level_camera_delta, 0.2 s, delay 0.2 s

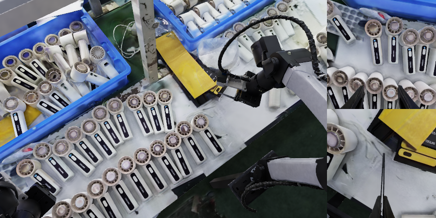R 246 649 290, -22 97 6, 36 2 93, 5. L -333 582 -16, -35 88 33, 68 0 73, 51. Camera 761, -1 93 36, 100 1 0

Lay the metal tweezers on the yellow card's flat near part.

R456488536511547498495 L500500500500500500499
